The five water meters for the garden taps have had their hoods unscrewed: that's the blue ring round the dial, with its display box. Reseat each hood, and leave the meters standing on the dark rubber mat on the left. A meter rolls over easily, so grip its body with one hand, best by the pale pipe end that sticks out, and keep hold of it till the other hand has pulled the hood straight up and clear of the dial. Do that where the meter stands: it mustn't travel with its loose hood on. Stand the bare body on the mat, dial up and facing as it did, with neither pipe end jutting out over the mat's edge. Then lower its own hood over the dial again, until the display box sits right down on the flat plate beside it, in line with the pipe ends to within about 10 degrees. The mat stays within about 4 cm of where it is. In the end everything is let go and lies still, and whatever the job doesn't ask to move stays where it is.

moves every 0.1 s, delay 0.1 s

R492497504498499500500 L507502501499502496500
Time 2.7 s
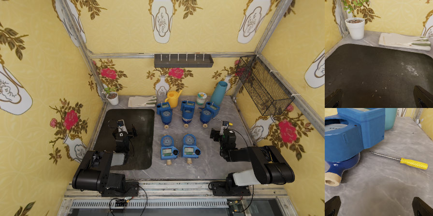C550 R595711375513544589599498487088 L434699373480526594597495522089

R485495507497498500500 L514504501497504492500
R465487516493495500500 L530508503493509482500
R450478523490493500500 L545509505491514473500
R438476523487492500500 L555508508490516467482
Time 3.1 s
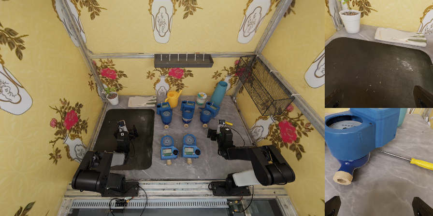C550 R587709378507548587600497494088 L438702373487532594597487518089

R437482516483493500500 L559511506488518464482
R440494506480494498500 L560515504486518462473
R443504501478495497500 L561517503484519461482
R446509497480495496500 L563515503485519461483
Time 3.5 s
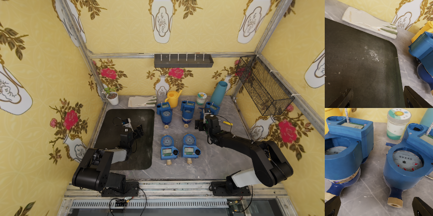C550 R562698386494556583600498508088 L454706376515542590589456506059

R449507496482496496500 L565510504486520461492
R447505497485496497500 L564504505489519461500
R444502499487496497500 L563498506491519461500
R440500500489496497500 L557492506494517464500
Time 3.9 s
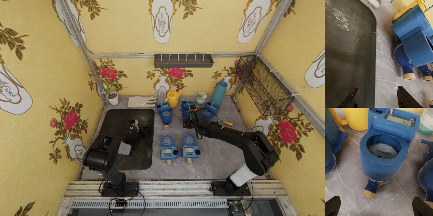C550 R541698387488568573598498518088 L472714376545546576569427504047

R438500501490496497500 L551488507495515467500
R441501503491497497500 L543485507498512472500
R446502505492498497500 L536485507499510477500
R458504506494499497500 L531490507498507484500
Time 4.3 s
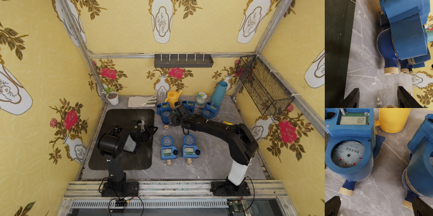C550 R518696389482573566596500527088 L485717378566537565545411505047

R467505507495500497500 L527495508498505489500
R481508512497501497500 L522498508498503493500
R490509518498501498500 L516502506498502495500
R497510517 L510501504499501497500
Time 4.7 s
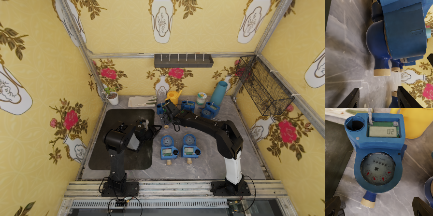C550 R506697392480575563596500529088 L493717380572532561536407506047

R500508515500500499500 L506498504
R502505511 L504496503
R501502508 L503496503
R498501506 L503496503
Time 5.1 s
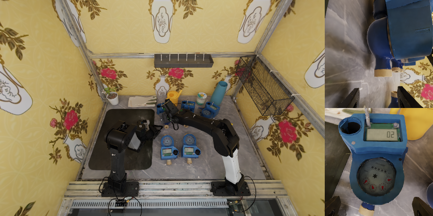C550 R506699395481576563596500529088 L494718380573532560534406508047

R497501505 L503496503
R497501505 L503497503
R497501505 L502499501
R498500504
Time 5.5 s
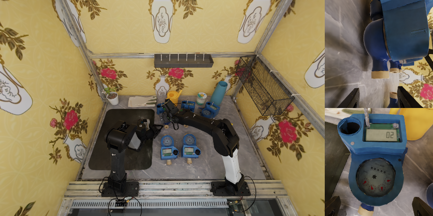C550 R506699396481576562596500529088 L495717381573531561534406507047

R498499503
R499498502
R500499502
hold
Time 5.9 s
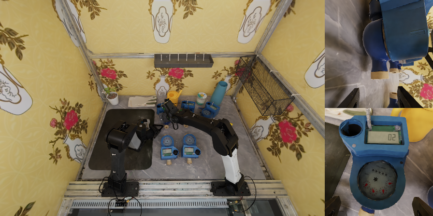C550 R505699396481575563596500530088 L495717381573530561534406506047

hold
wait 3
R500506499499500501500
R500511499498500502500
R500515501498499503500
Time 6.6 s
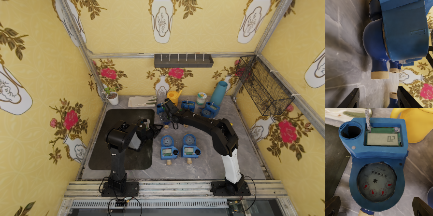C550 R505699397480575563596500530088 L495717381573530561534406506047

R501520501497499503500
R500520504497500502500 L502501499
R498517507 L504501498
R496513511 L510501499
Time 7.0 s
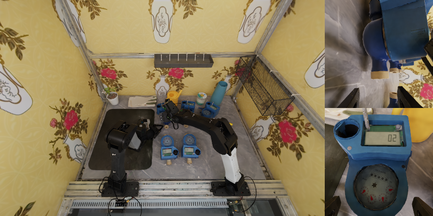C550 R505703399478575562595503530088 L495717380574530560534406506047

R494507515 L513502501
R493501518 L514503505
R494500519 L513502510501496500500
R495502516 L510500513501495500500
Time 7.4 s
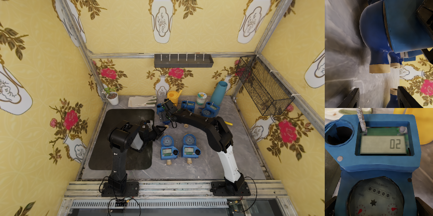C550 R503706404478575562596504529088 L501719379576531557534406507047

R497504512 L507499514501495500500
R499505506498499498500 L505500515501496500500
R500505502498499498500 L504501515501496500500
R501504499497499498500 L505503513500496501500
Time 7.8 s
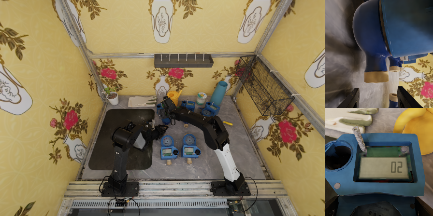C550 R501706409477574563595505529088 L504719381575530558533406506047

R501504498497499498500 L505503512500497501500
R502503497 L505503511
R502503497 L503504511500497501500
R502503496 L502506508499497501500
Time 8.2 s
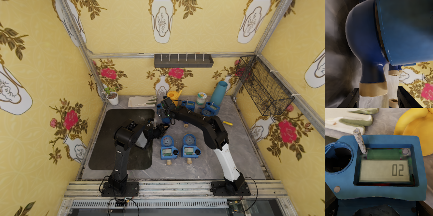C550 R501706409477575562595505530088 L507719383575529559533406505047

R502503497 L501505507499497501500
R502502497 L500503507499497501500
R501502498 L498502506499497501500
L498502506499497501500
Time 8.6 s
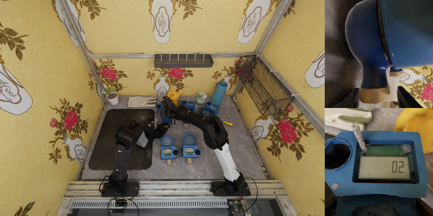C550 R501707409477576561595504530088 L508720384575529559533406505047

L498502505499497501500
L498502506499497501500
L498502505
L498502502
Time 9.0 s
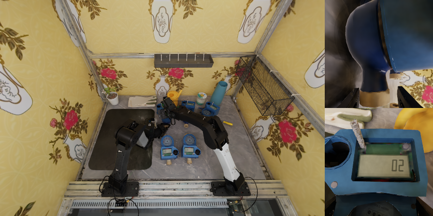C550 R501707408478576561595504530088 L508720386574530560533406506047

L498503500
hold
hold
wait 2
R500500501501500500482 L500501499500500501470
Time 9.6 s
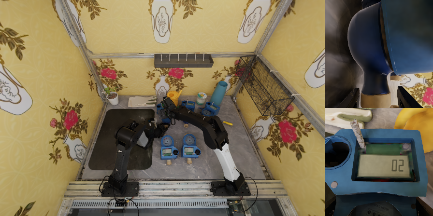C550 R501707408478576561595504530088 L507720386574530561533406507047

R500500500501500500482 L500501499500500501470
R500500500501500500486 L500500499500500500484
R500500500501500500486 L500499499500500500486
R500500500501500500486 L500499499500500500486
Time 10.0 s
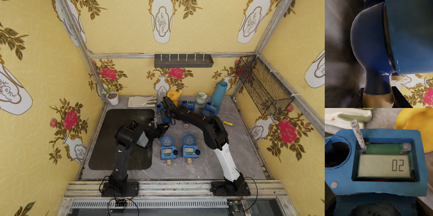C550 R501707408478576561595504530086 L507721386573531561534406507031

L500499499500500500486
R501501499
R501503498
R501499498
R501496498
R501489499
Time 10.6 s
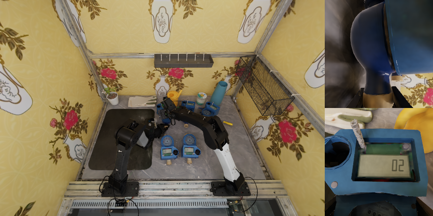C550 R501707408477576561595504530086 L507721386573531561534406507031

R501481500
R501471501
R501462501
R499456504
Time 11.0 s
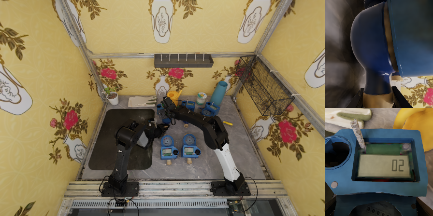C550 R502706408479577560595503530086 L507721386573531561534406507031

R498452504502500502490
R498458504502500503490
R499467503502501502490
R500478501
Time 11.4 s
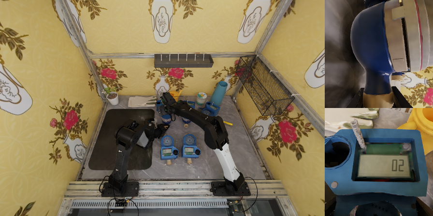C550 R501697409478577560595503531086 L507721386573531561534406507031

R500483502
R499483503502501502490
R498483505503501503490
R498482505503501503490
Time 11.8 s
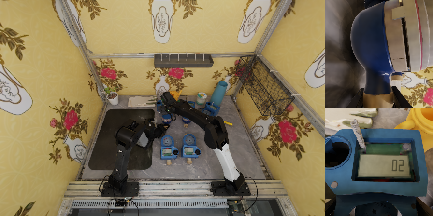C550 R502697408480579558595502531086 L507721386573531561534406507031

R497482505503501504490
R498483505503501503490
R499489504502501503490
R500494502
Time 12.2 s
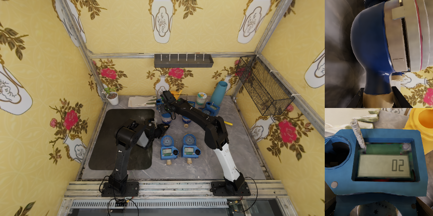C550 R501694409478577560595503531086 L507721386573531561534406508031

R501497501
R500497500
R499497500
R499497500
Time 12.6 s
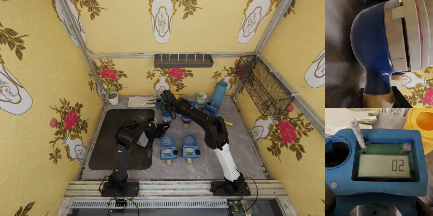C550 R502693409478577560595503530086 L507721386573531561534406508031

R499497499
R499497500
R499497500
R499497500
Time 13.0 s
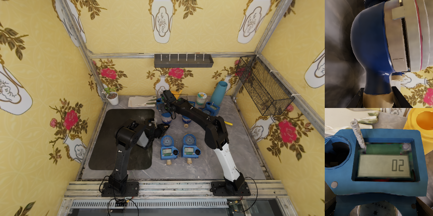C550 R502693409478577560595504530086 L507721386573531561534406508031

R499497500
R499497500
R506491501 L500500500501500500516
R513485502 L500500500501501500516
R538471502501500499490 L499499500501501500513
R562457502 L498499500
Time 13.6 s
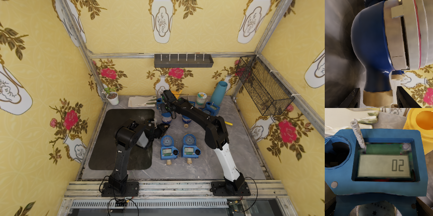C550 R503693410478577560595505529086 L507721385573531561534406508045

R581450498 L495498496
R587449497503498499490 L491496493
R578464494502497499490 L487493490
R564481491500494498490 L484491490
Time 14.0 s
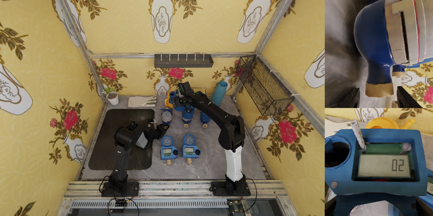C550 R529678413480575563597506524086 L505721383573532560535407508046

R546498491498493497490 L484487493
R531505491497492498490 L485485496503501500500
R514505492498492498490 L486481498504502502500
R503502492499493499490 L486480498504503505500
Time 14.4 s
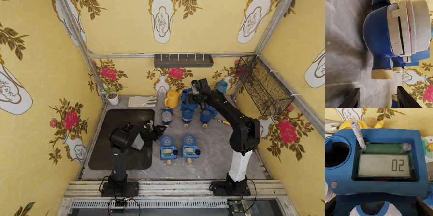C550 R547675413481576562597504524086 L500719380572534561536407509046

R497498492500494499490 L488479500504503510500
R496497492500495500490 L490480501503503514500
R497497493500496500490 L497482503503502521500
R498497493500496499490 L502484509503501526500
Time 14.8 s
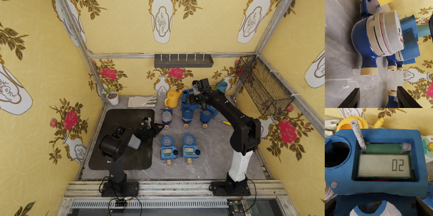C550 R548676412480576561596504526086 L496710379570537561544410503046

R498497494 L508485515504499532520
R499499496 L512489515504498537520
R499502497 L509494516504496541527
R499504498 L505496517504494544517
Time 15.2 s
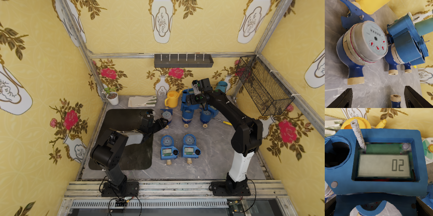C550 R547674411478576562596504529086 L501702383559550563567426496069

R499504498 L499497518505493546515
R499502499 L496498518505493547507
L490506515504492546500
L486510513503492544500
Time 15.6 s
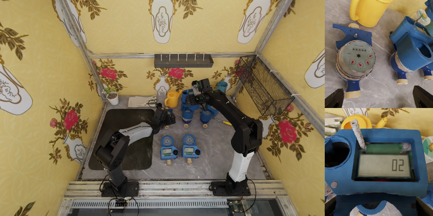C550 R547675411478576561595504530086 L507695388535563569590457493088

L483509512502492538500
L485505513503493532500
L487506519503495522500
L490508524503496515500
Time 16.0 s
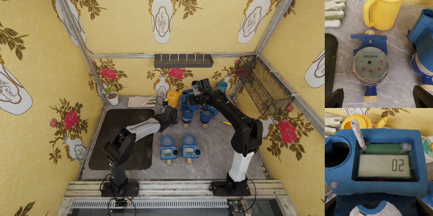C550 R547675411478576561595504530086 L505696391510568572599489496088

L494510524502497509500
L497509523502498505500
L496504519502498503500
L496501516502497501500
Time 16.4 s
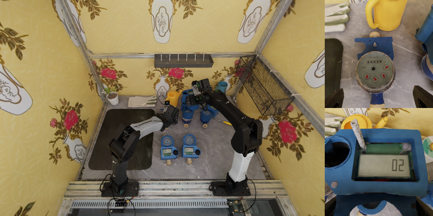C550 R547675411478576561595504530086 L505699394505569572600498495088

L499498513503497500500
L501499512503497500500
L501500511503497500500
L501500511502497500500
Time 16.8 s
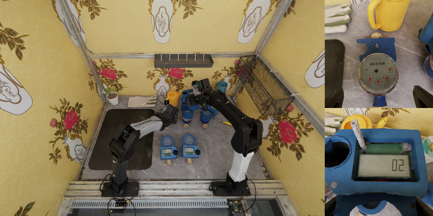C550 R547675411478576561595504530086 L504699395504569572600499496088

L500500510502498500500
L499499507
L498499504
L499499502
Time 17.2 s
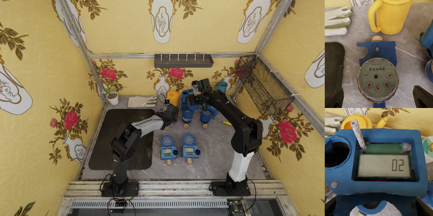C550 R547675411478576561595504530086 L504699397502568573600500497088

hold
hold
hold
L501507501
L501513502
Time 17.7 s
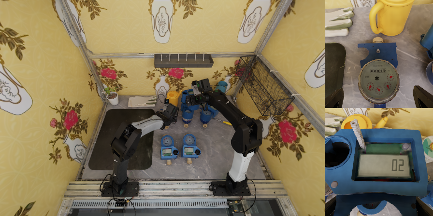C550 R547675411478576561595504530086 L504699398502567574600500498088

L501522505
L500528506500501500500
L499530508
L498530508
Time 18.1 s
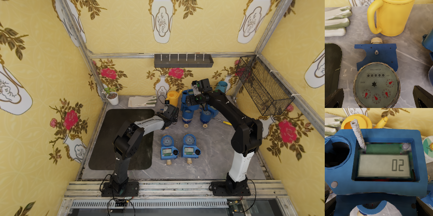C550 R547675411478576561595504530086 L505704400502566575600499498088

L500526507
L501522505
L502516502498503499500
L503512501498503499500
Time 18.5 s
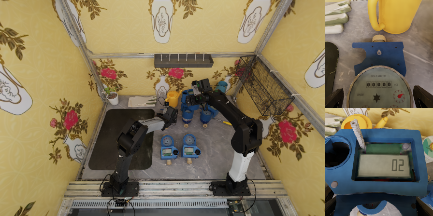C550 R547675411478576561595504530086 L504711404501566575600500499088

L503508499498503499500
L503506498498503499500
L503505497498503499500
L504504497498503499500
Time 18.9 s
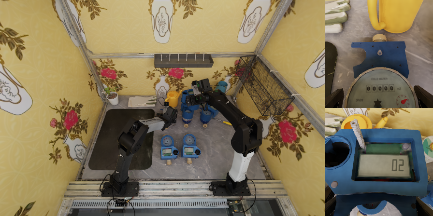C550 R547675411478576561595504530086 L504712404501566575600500499088

L503505497498503499500
L503505497498502499500
L502504497
L501504497
L500504497
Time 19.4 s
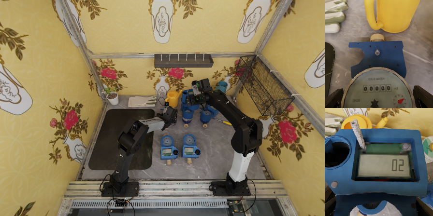C550 R547675411478576561595504530086 L504712404503567574600499497088

L500504498
L499503498
L499503498
L499503498
L499503498
L499502498
